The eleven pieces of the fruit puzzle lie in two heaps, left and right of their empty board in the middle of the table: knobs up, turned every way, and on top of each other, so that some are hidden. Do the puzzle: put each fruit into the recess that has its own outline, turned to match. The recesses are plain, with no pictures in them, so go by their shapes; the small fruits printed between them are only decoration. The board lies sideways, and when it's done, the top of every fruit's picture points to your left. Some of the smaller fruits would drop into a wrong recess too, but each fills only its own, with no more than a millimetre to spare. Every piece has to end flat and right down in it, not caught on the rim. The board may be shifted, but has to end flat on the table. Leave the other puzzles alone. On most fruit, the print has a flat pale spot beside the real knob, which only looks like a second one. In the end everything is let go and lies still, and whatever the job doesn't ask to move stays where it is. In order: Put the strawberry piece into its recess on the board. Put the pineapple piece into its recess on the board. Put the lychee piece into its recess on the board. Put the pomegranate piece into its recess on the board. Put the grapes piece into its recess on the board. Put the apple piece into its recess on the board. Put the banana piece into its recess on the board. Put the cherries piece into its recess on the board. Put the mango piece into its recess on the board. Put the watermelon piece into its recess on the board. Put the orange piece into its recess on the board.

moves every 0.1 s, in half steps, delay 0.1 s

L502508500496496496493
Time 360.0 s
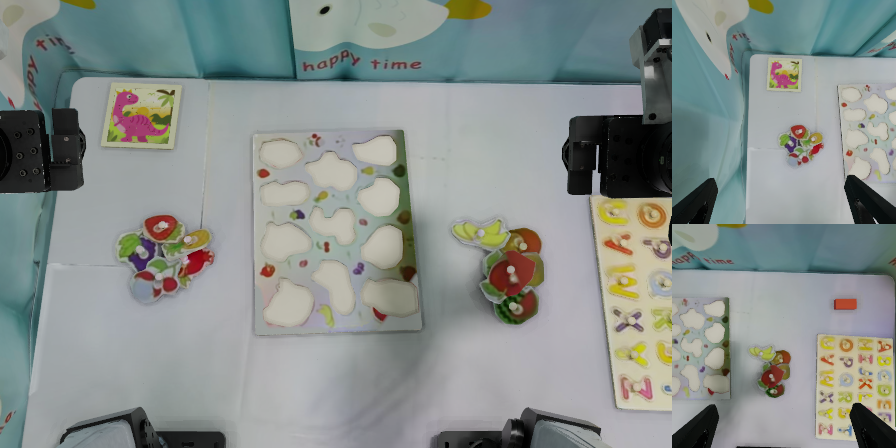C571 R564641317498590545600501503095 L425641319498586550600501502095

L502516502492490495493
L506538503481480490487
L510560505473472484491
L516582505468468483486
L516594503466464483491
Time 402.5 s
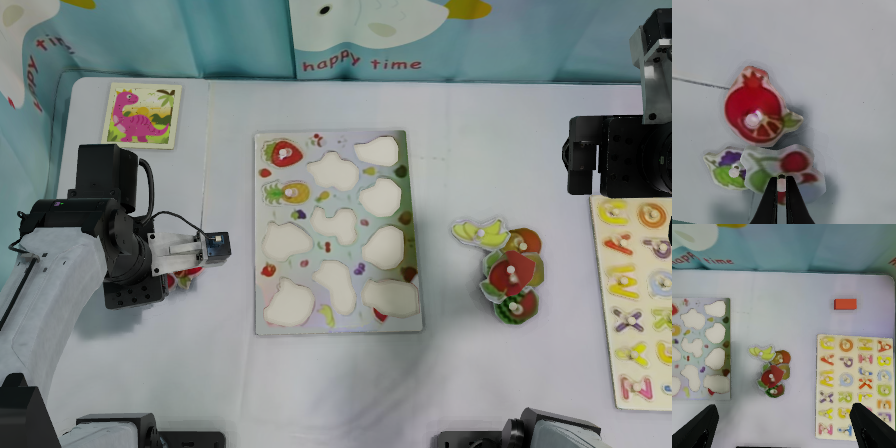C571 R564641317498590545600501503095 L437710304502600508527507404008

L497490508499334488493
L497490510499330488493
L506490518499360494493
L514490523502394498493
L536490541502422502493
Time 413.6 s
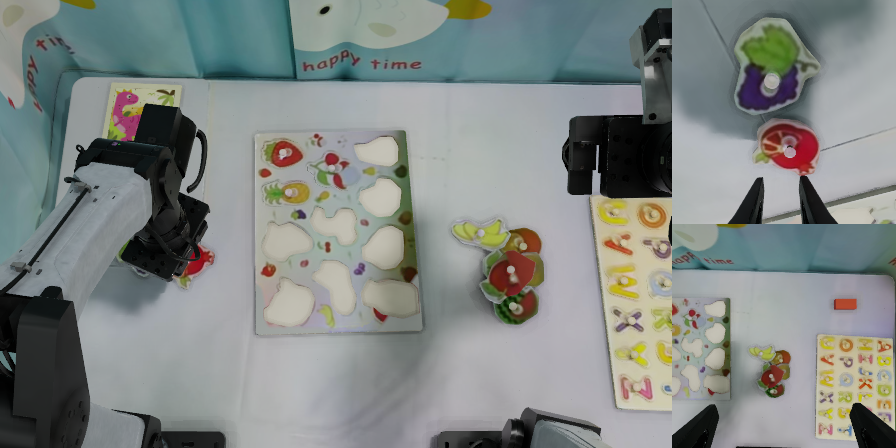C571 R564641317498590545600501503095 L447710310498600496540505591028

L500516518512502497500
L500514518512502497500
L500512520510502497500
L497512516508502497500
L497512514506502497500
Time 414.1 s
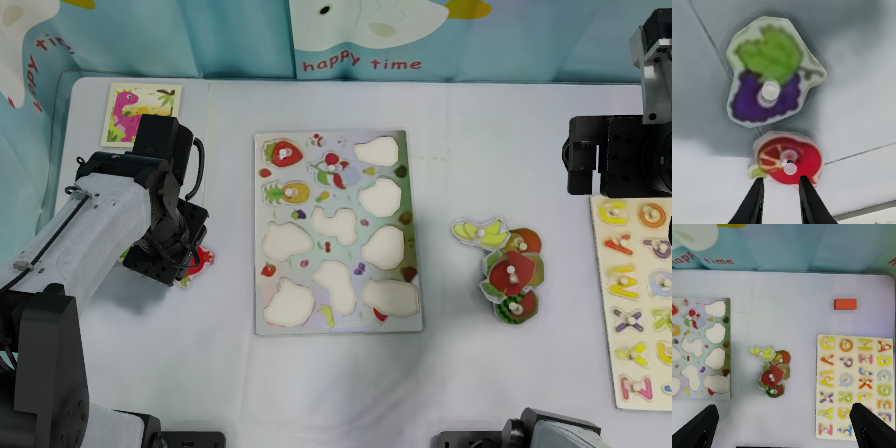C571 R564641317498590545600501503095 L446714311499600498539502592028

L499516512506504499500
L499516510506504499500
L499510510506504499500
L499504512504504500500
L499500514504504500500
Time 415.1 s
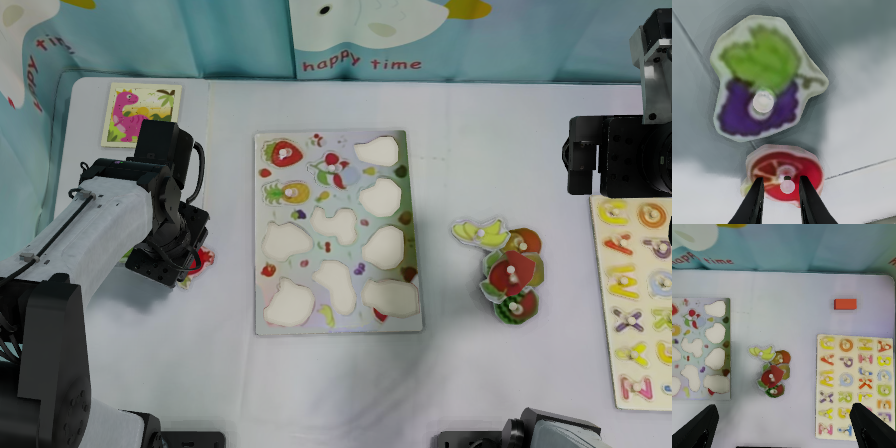C571 R564641317498590545600501503095 L446717311499600500540500592028

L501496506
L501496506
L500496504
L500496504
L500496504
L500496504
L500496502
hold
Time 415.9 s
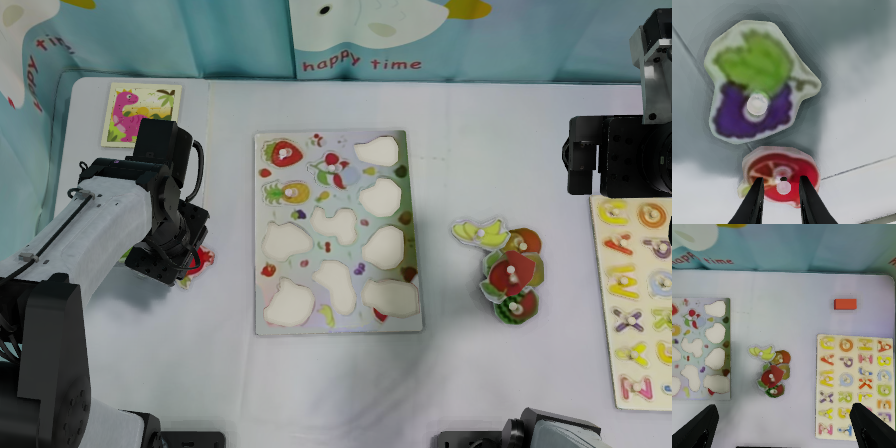C571 R564641317498590545600501503095 L446717312499600501541500591028

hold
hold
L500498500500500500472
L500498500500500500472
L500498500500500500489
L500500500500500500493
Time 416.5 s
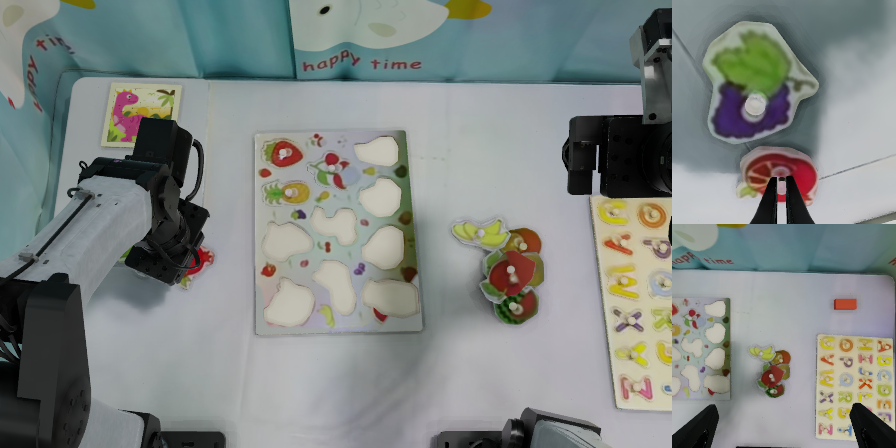C571 R564641317498590545600501503095 L446717312500600501541499591008

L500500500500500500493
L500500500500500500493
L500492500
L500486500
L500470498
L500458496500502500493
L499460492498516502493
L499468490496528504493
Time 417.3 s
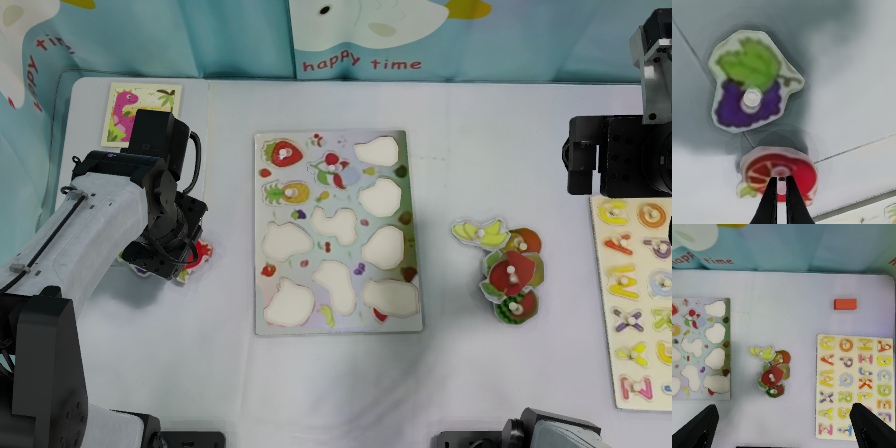C571 R564641317498590545600501503095 L446712314500600503541497591008

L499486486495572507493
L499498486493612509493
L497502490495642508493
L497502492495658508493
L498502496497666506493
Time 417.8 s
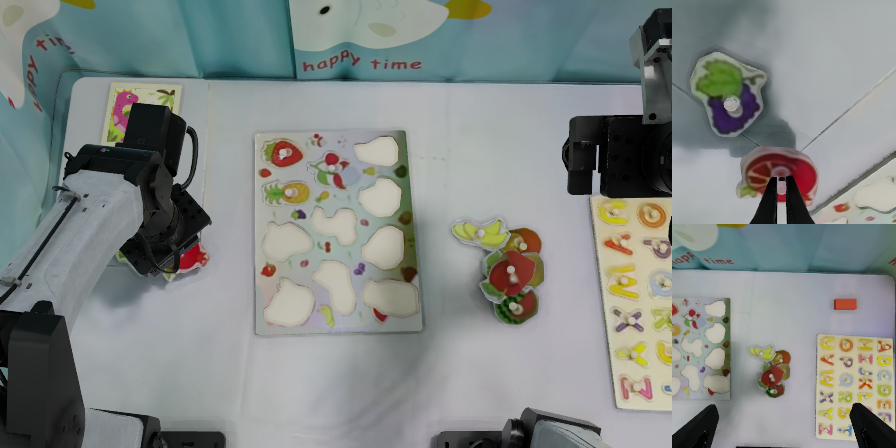C571 R564641317498590545600501503095 L446709312499600502580499560008

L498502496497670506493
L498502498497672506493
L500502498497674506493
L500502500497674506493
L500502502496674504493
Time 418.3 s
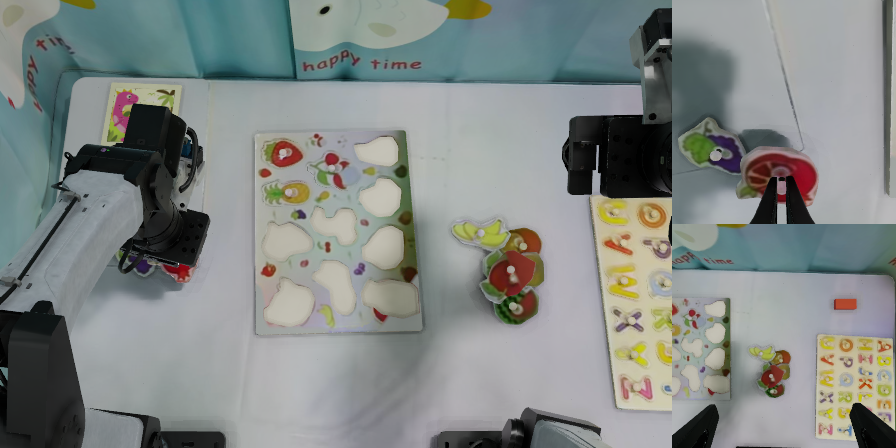C571 R564641317498590545600501503095 L445709311499600501593502465008

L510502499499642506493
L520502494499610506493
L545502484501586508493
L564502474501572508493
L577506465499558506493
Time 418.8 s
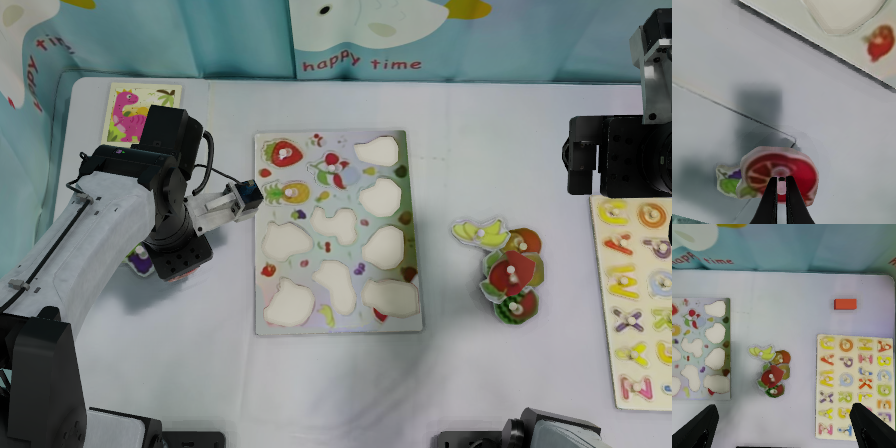C571 R564641317498590545600501503095 L448708311495600503543504410008

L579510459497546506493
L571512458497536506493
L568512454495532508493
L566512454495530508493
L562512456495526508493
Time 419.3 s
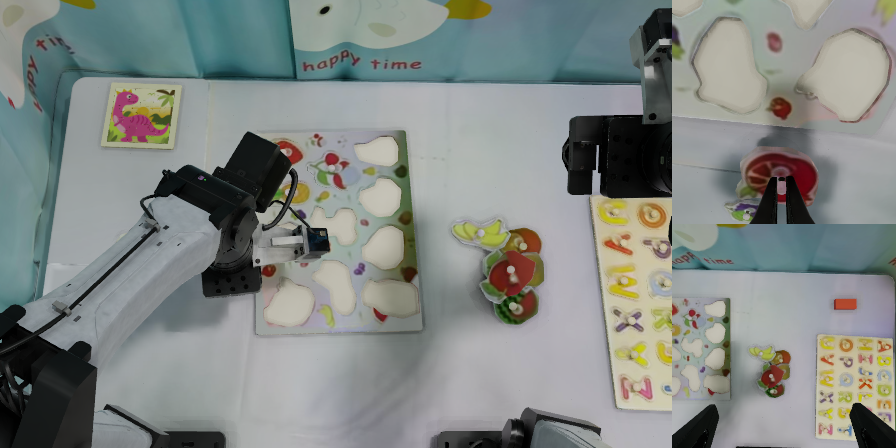C571 R564641317498590545600501503095 L465707305494600506510506401008

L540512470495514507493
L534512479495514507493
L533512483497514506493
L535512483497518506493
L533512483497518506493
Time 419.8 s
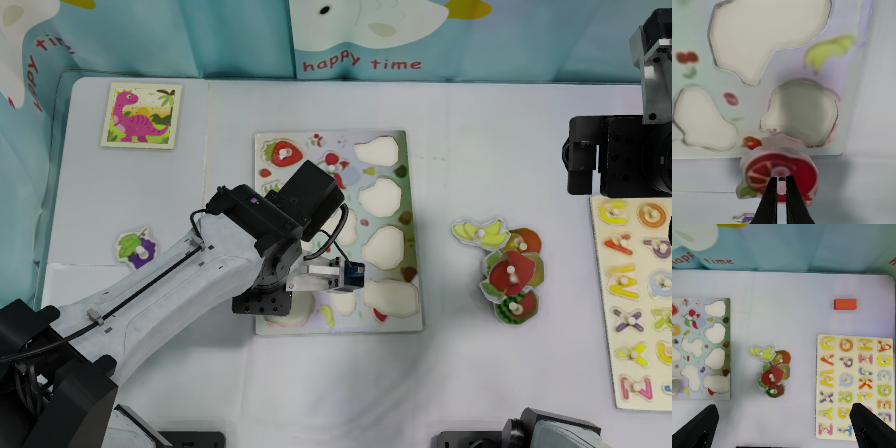C571 R564641317498590545600501503095 L474707300491599506494506400008

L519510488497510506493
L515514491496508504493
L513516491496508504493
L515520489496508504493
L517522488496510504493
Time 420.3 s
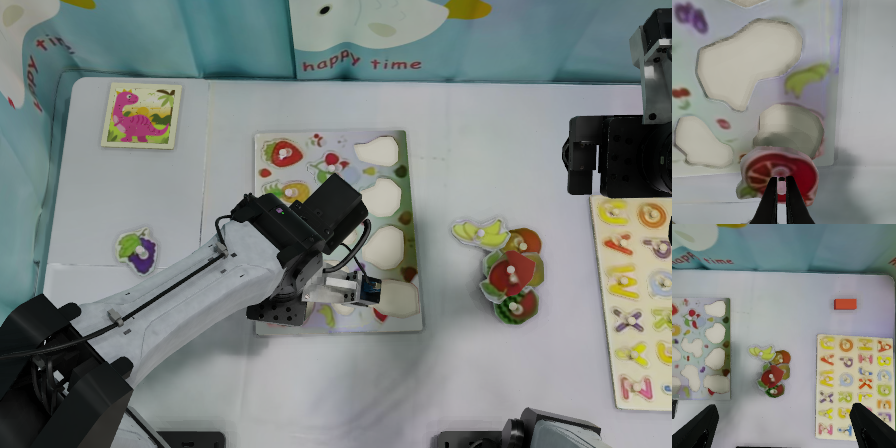C571 R564641317498590545600501503095 L478708298490599506487505401008

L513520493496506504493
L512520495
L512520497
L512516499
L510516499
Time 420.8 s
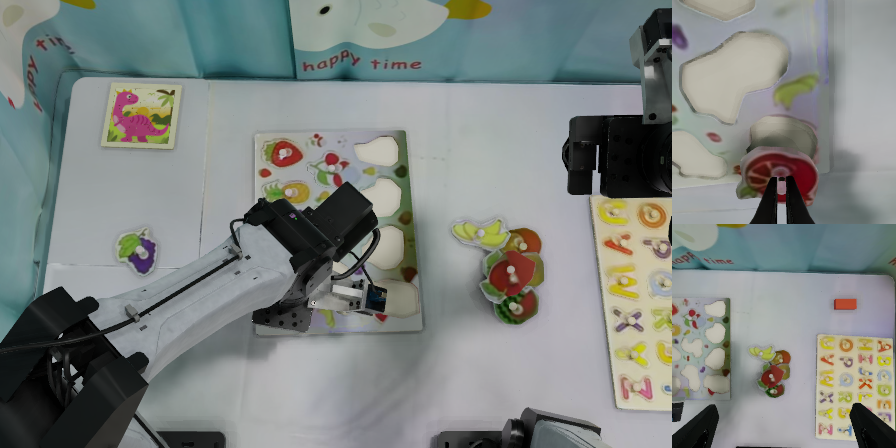C571 R564641317498590545600501503095 L479710297489599505484503401008

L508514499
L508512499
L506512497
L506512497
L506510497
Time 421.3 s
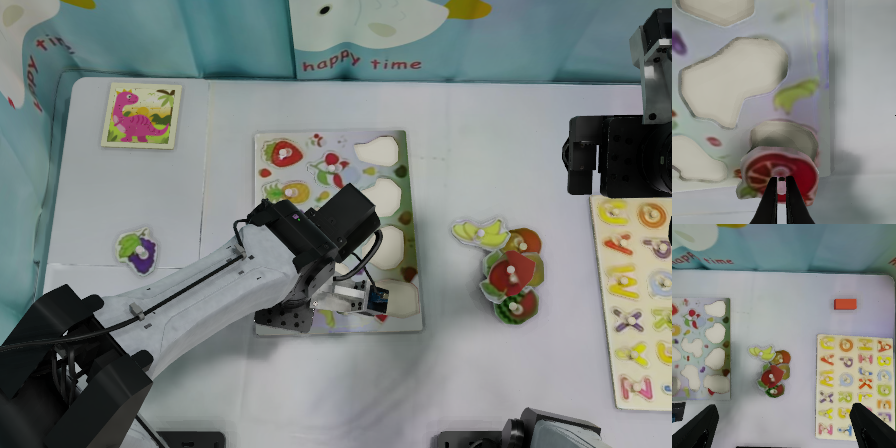C571 R564641317498590545600501503095 L480710297489599505483503401008

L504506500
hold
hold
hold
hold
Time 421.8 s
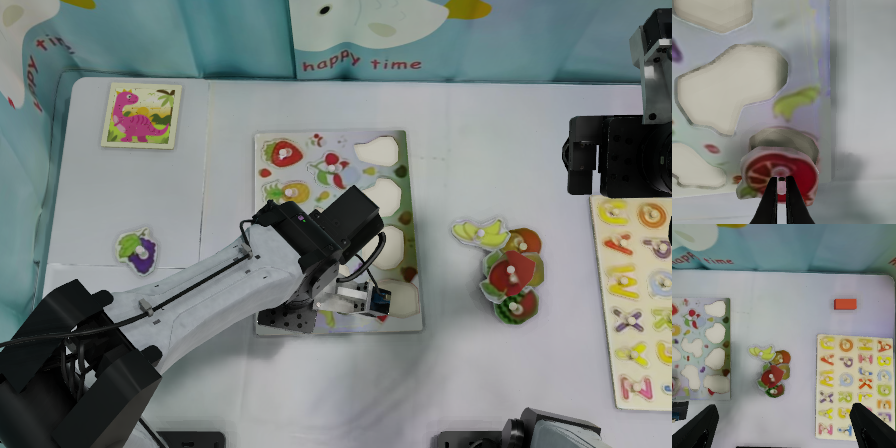C571 R564641317498590545600501503095 L481711297488599505484503401008

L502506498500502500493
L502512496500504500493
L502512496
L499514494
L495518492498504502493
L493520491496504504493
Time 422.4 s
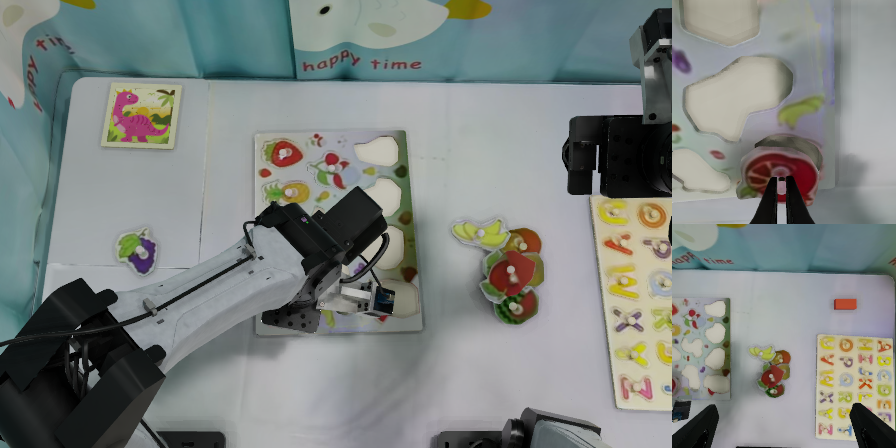C571 R564641317498590545600501503095 L482712298490599506483505402008

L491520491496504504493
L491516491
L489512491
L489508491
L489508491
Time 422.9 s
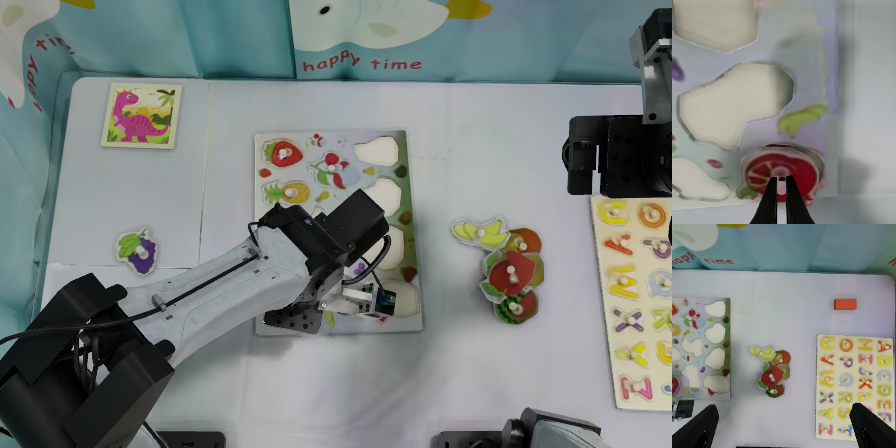C571 R564641317498590545600501503095 L482714298490599506482504402008

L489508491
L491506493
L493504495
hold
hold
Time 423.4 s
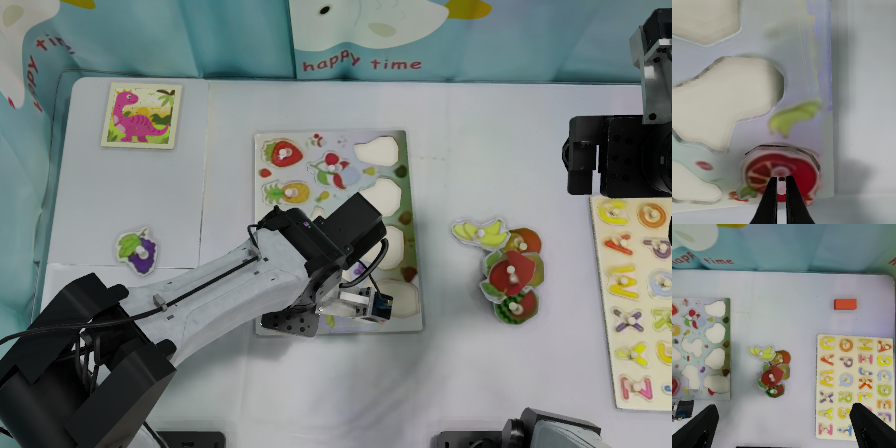C571 R564641317498590545600501503095 L481715297488599505482503402008

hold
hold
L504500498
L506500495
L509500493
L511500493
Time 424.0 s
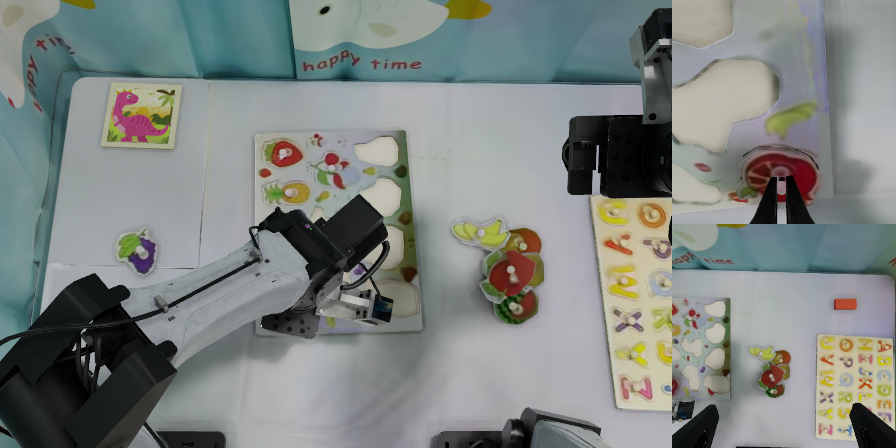C571 R564641317498590545600501503095 L482715296488599505480503402008

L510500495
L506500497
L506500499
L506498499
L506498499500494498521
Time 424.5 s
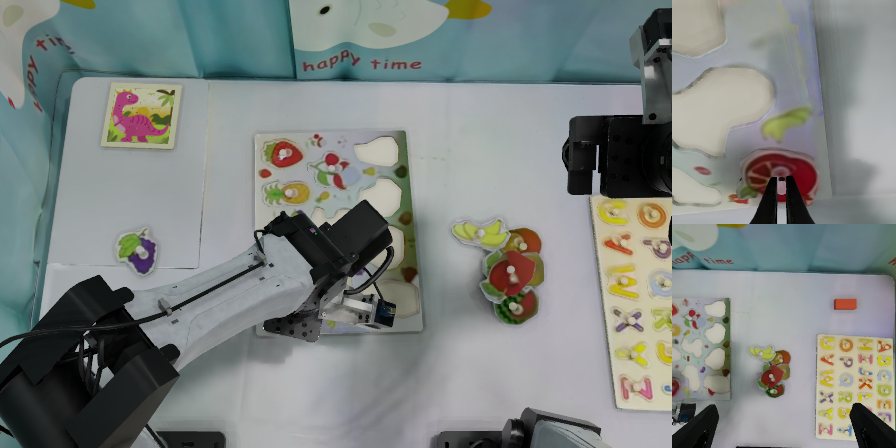C571 R564641317498590545600501503095 L482715296487599506479503402008

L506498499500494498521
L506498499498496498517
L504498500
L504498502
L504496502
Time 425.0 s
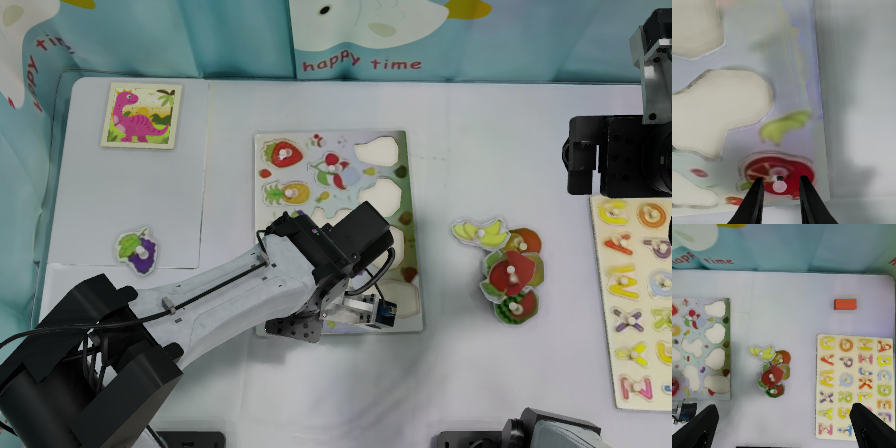C571 R564641317498590545600501503095 L482715295487599505480503402028

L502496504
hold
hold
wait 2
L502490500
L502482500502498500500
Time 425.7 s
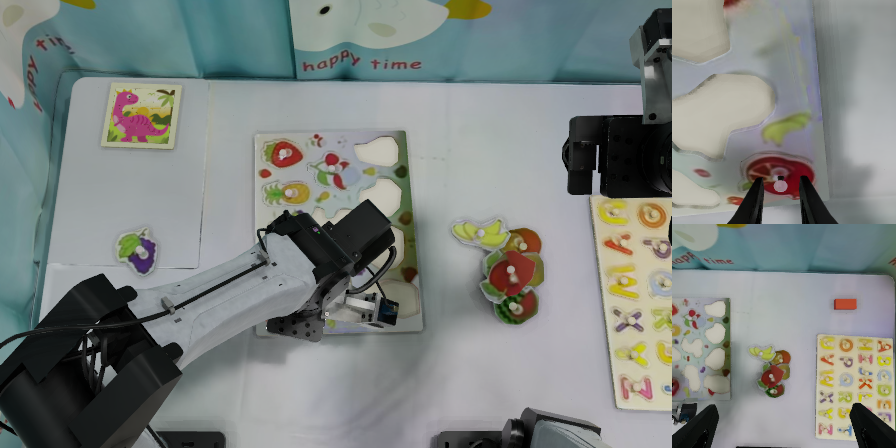C571 R564641317498590545600501503095 L483715295488599505481503402028

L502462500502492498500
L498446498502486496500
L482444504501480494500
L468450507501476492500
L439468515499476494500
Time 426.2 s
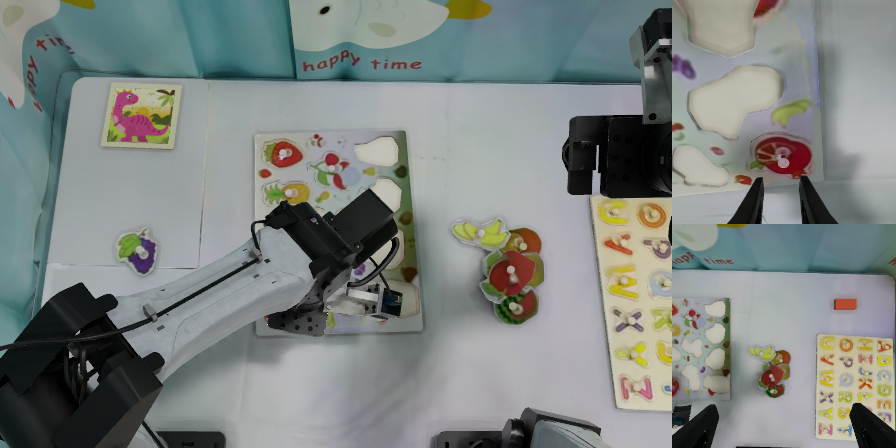C571 R564641317498590545600501503095 L483708296489599505486503401028

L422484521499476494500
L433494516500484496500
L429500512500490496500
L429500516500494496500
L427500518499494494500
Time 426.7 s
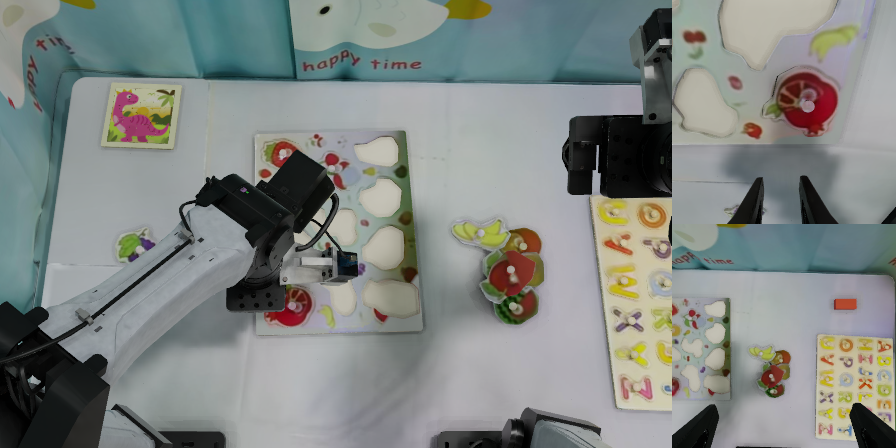C571 R564641317498590545600501503095 L470705301492600502504503400028

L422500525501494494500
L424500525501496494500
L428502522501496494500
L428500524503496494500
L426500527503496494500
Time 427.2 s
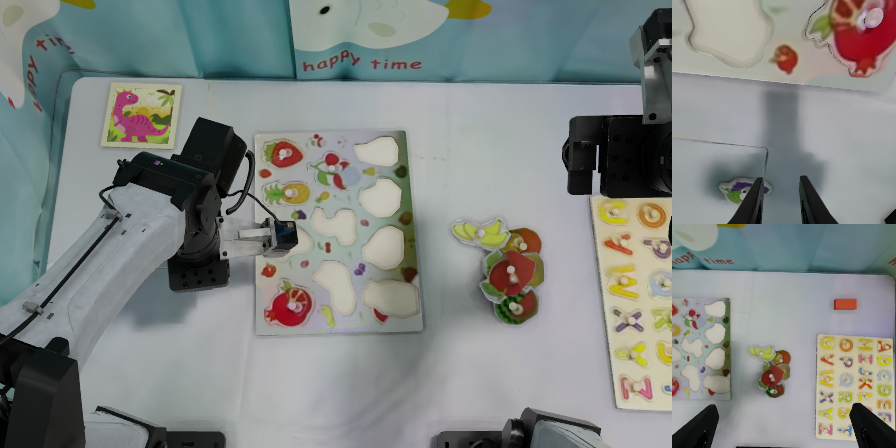C571 R564641317498590545600501503095 L453705306494600500516501401028

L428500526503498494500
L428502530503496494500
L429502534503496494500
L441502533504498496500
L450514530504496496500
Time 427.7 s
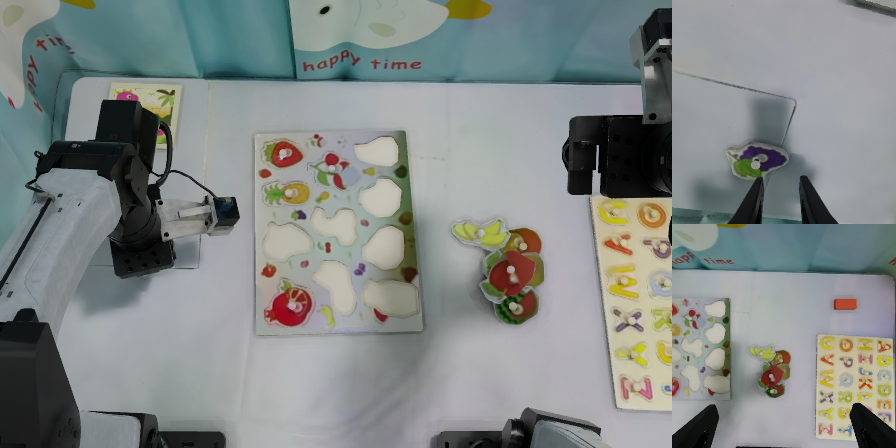C571 R564641317498590545600501503095 L437705310497600499526499403028

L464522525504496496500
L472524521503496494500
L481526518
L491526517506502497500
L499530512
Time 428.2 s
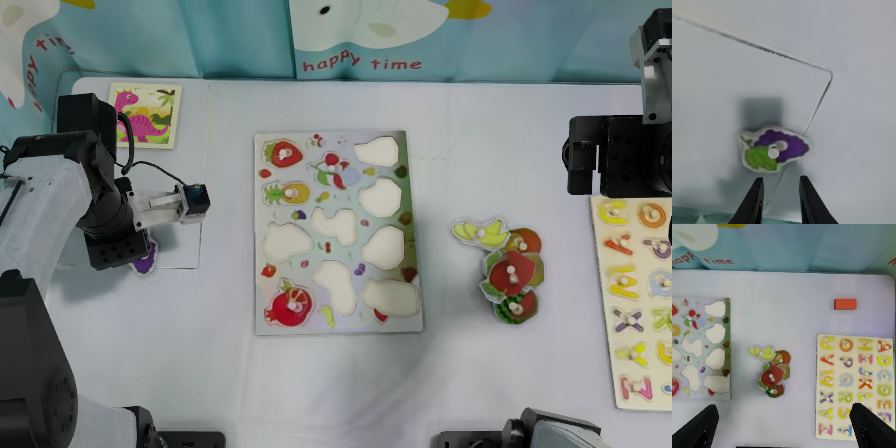C571 R564641317498590545600501503095 L430709314499600498531499405028

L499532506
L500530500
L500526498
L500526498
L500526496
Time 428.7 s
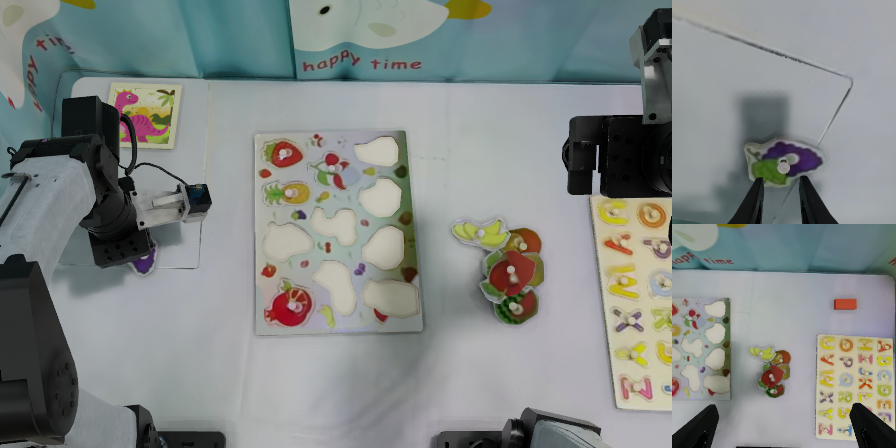C571 R564641317498590545600501503095 L430713315499600500531500405028

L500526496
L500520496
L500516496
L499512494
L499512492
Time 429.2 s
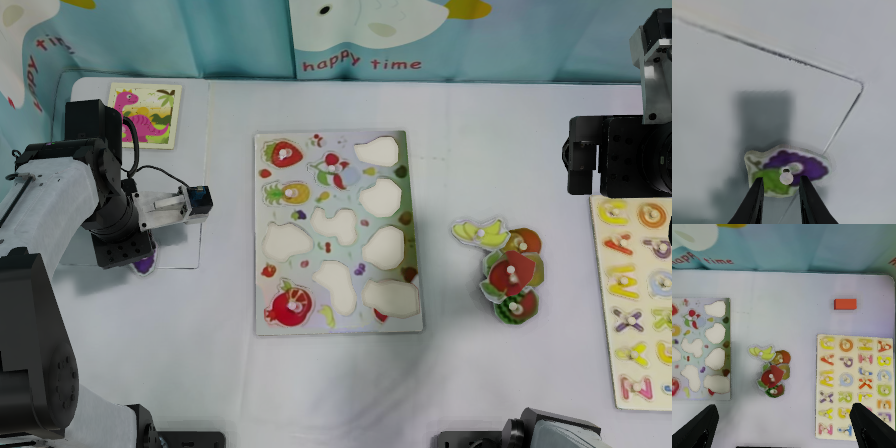C571 R564641317498590545600501503095 L430715316499600500531501405028

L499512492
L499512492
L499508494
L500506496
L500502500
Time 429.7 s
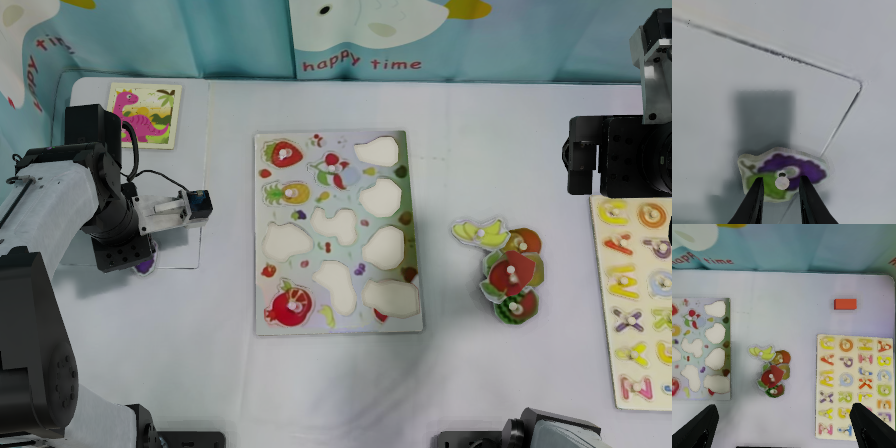C571 R564641317498590545600501503095 L430716315499600500530500405028

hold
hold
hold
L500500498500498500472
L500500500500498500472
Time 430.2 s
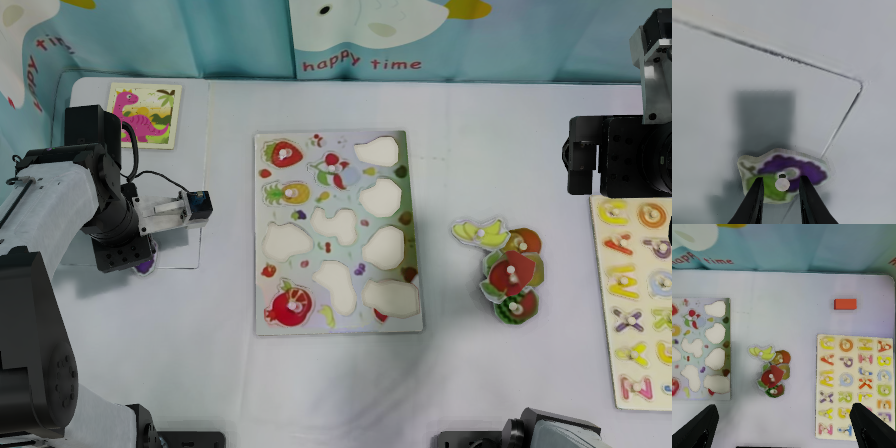C571 R564641317498590545600501503095 L430716315500600500529500404020

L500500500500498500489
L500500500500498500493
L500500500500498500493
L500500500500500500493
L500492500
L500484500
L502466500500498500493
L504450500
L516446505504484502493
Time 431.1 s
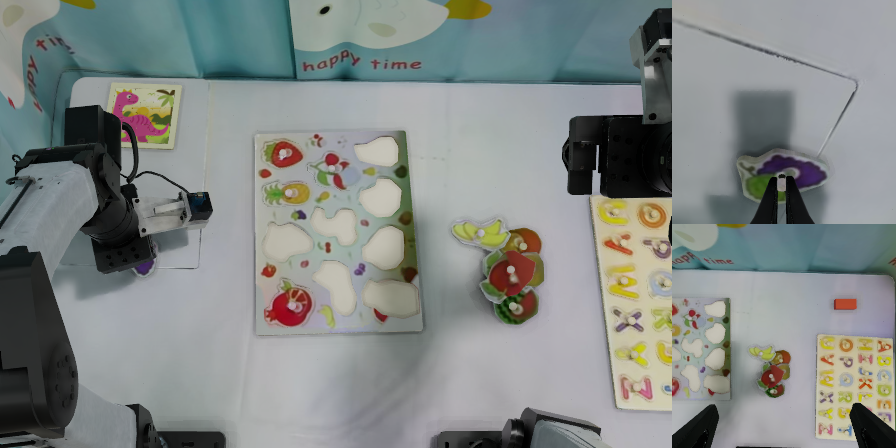C571 R564641317498590545600501503095 L430716314500600498529498404008

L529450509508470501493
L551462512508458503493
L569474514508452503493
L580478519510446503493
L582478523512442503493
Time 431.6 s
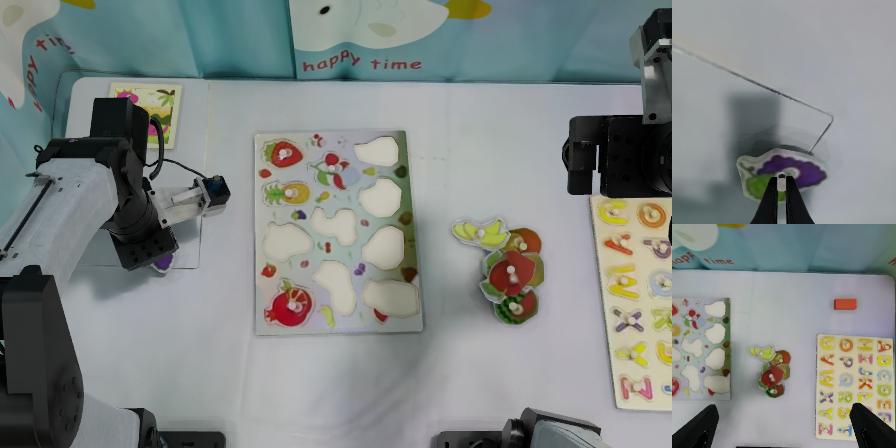C571 R564641317498590545600501503095 L439712314500600499544500410008

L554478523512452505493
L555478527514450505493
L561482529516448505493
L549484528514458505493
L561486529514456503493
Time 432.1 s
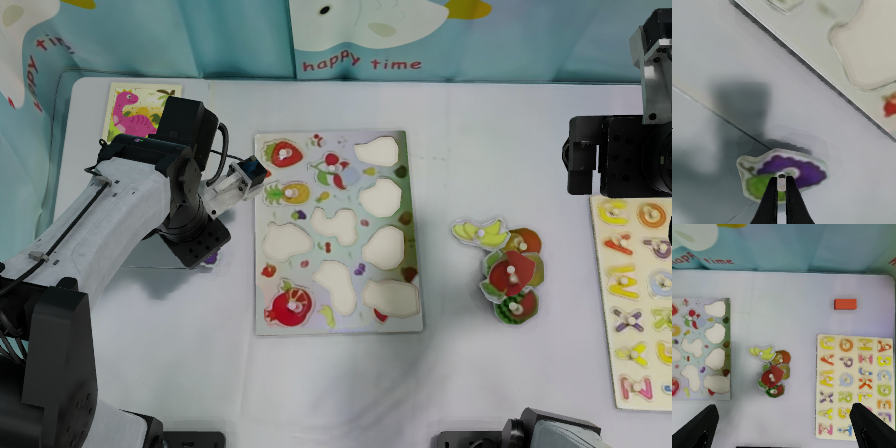C571 R564641317498590545600501503095 L453710315499600503566503425008

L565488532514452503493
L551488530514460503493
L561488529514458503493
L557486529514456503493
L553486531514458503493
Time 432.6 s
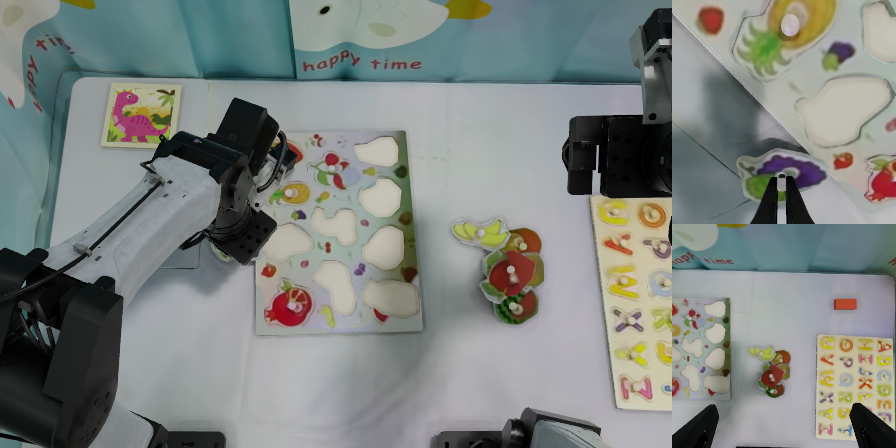C571 R564641317498590545600501503095 L465711317498600505580505441008

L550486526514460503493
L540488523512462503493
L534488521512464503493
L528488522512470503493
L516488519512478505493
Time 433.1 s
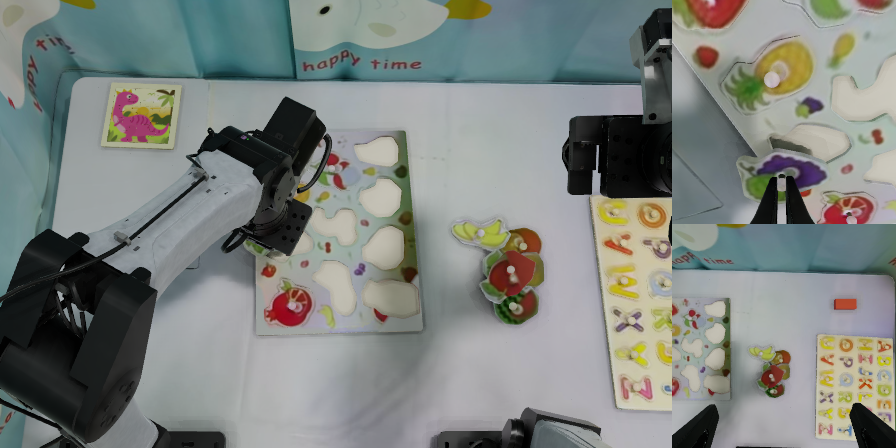C571 R564641317498590545600501503095 L475711319497600508591506458008

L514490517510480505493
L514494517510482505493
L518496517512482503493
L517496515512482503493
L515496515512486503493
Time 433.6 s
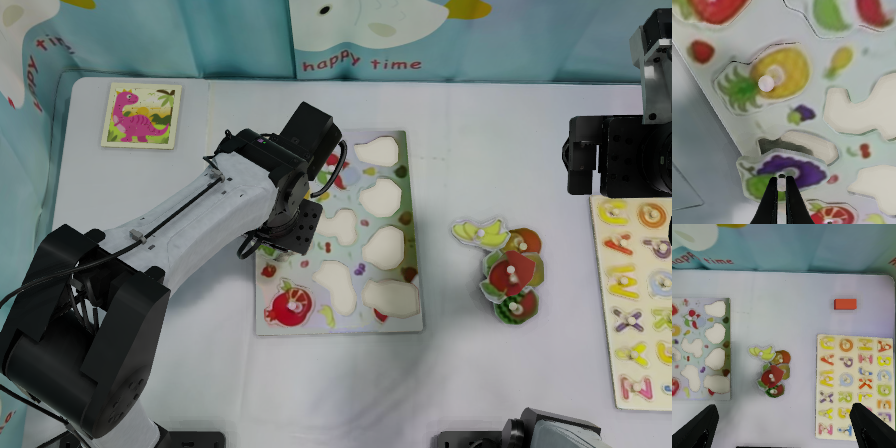C571 R564641317498590545600501503095 L478711318496600508595507468008

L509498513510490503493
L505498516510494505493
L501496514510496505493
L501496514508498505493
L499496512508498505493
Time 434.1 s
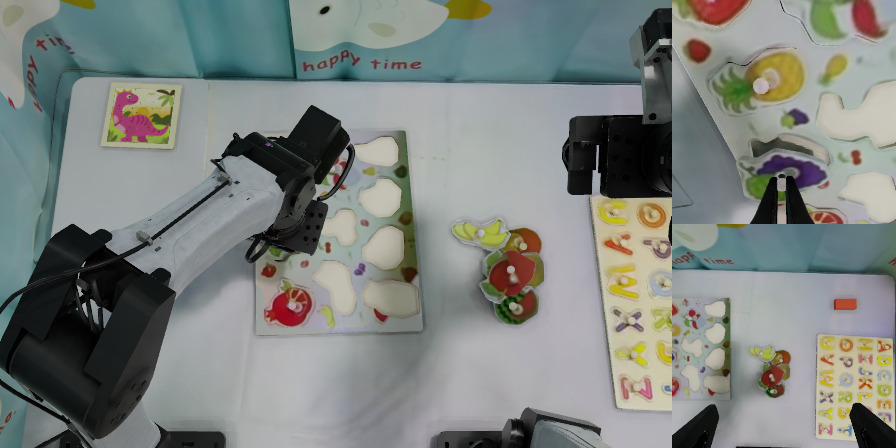C571 R564641317498590545600501503095 L479712319496599510596507473008

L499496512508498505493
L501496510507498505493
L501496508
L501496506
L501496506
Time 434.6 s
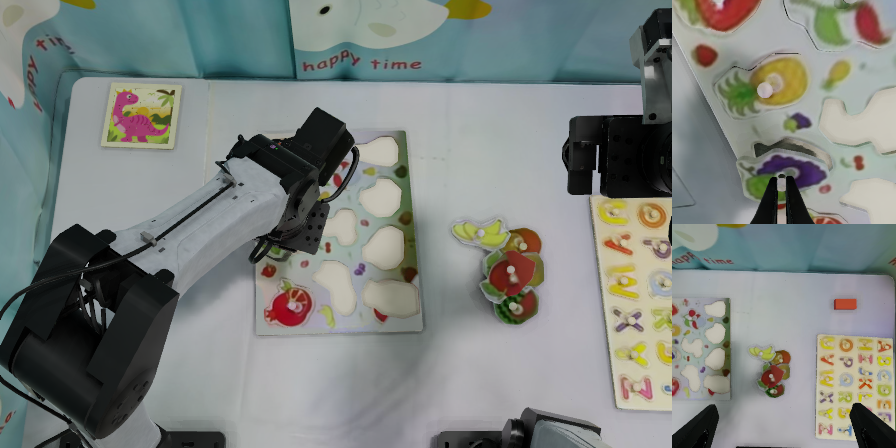C571 R564641317498590545600501503095 L479712319493599512596510474008

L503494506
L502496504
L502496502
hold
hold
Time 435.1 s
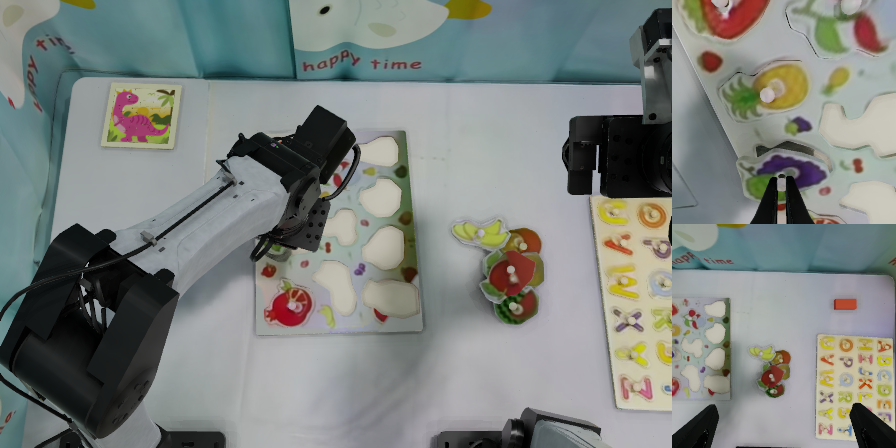C571 R564641317498590545600501503095 L479711320493599513596510474008

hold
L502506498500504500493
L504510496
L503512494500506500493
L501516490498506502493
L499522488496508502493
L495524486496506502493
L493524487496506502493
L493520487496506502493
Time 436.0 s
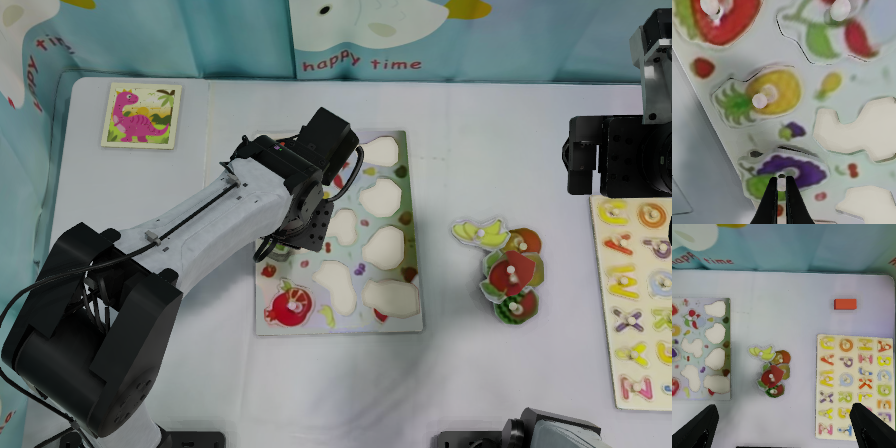C571 R564641317498590545600501503095 L481712321494599515596510473008

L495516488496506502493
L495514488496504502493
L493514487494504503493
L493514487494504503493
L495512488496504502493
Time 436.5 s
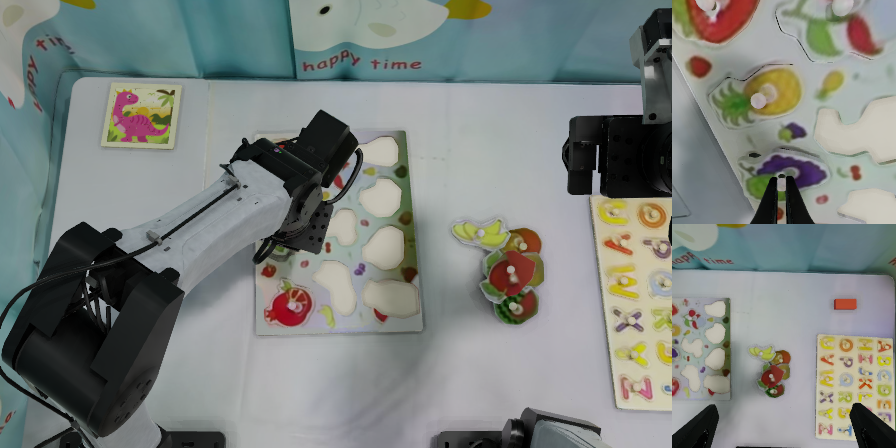C571 R564641317498590545600501503095 L480713320494599514596510473008

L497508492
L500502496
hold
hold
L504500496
